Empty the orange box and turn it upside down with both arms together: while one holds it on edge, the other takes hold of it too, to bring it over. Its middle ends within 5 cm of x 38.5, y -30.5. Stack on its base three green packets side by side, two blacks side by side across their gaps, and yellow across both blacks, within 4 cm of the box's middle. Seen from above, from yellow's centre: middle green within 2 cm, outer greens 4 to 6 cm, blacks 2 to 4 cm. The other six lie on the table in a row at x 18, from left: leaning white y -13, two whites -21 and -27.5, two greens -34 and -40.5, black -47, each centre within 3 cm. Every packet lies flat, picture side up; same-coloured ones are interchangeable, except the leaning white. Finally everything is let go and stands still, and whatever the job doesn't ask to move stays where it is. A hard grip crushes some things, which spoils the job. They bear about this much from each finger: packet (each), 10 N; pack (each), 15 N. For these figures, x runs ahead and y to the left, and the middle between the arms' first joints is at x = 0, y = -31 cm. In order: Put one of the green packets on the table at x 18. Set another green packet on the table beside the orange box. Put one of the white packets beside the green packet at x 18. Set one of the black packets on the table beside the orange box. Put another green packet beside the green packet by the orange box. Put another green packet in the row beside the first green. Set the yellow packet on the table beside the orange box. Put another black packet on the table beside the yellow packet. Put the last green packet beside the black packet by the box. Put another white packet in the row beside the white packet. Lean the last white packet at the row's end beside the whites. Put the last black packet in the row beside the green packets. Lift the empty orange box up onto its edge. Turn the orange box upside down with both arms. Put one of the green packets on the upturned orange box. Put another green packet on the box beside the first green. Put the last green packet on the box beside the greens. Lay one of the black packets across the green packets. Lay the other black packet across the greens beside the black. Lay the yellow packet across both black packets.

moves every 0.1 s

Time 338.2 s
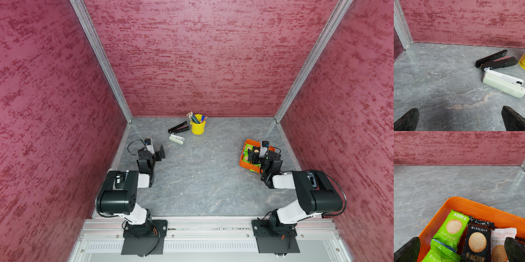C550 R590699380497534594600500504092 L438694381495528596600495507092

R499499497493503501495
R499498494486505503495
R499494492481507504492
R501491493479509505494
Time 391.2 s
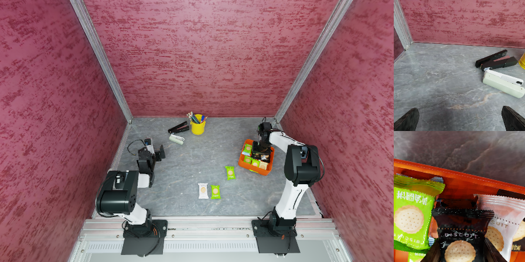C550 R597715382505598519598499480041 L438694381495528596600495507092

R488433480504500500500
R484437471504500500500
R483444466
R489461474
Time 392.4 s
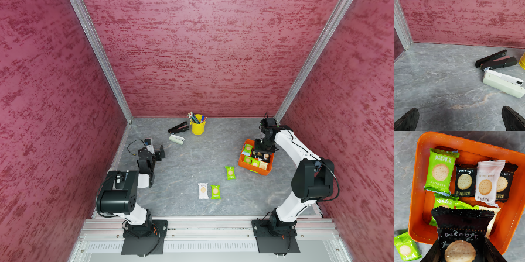C550 R591693371505598522598500480041 L438694381495528596600495507092

R501493502
R500496502
R500498502
R500498502
R500499502
R500499502
R500499502
R500499502
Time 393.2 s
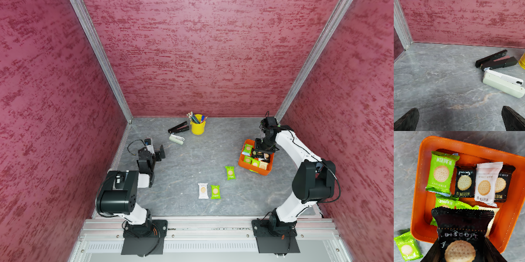C550 R591692371505597523598500480041 L438694381495528596600495507092

hold
hold
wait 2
R491500513500497500500
R482500525500495500500
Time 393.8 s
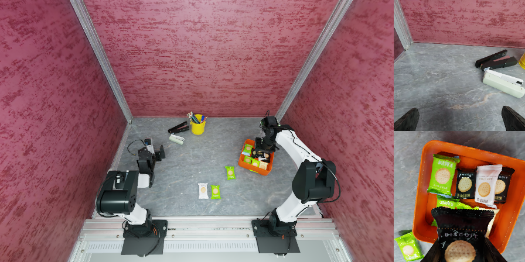C550 R590690374504597525598501481041 L438694381495528596600495507092

R477502532499493500500
R474511531496492499500
R475515528494493499500
R477514526495493499500
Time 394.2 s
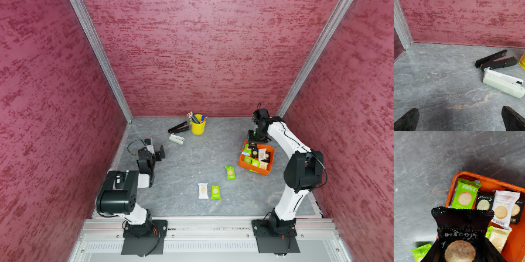C550 R582688386502596528599501488041 L438694381495528596600495507092

R476513527495492499500
R476513527495492499500
R476514526494492499500
R476521525494491499500
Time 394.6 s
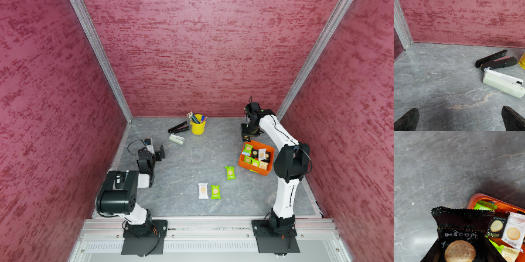C550 R574688398501595530600501494041 L438694381495528596600495507092

R477527523493490499500
R479530521493491498500
R481539517493490498500
R484547513493489499500
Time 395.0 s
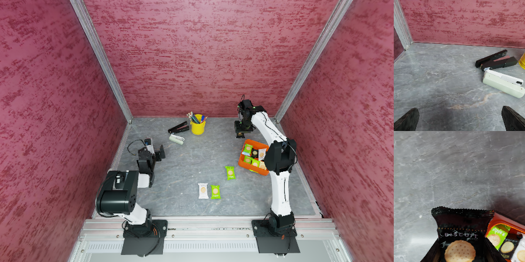C550 R568693407499596529600500502041 L438694381495528596600495507092

R487550510493490499500
R490552511495491499500
R491549510498492500500
R492544508499493500500
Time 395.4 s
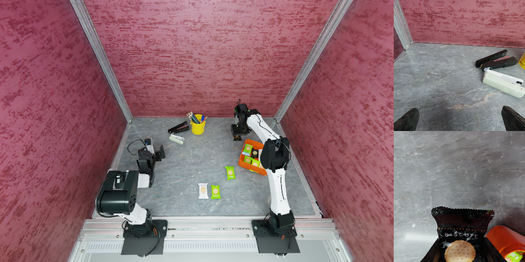C550 R566704410498597526600500509041 L438694381495528596600495507092

R493543504498495500500
R494541502497496500500
R495541499496497500500
R496539496496498500500
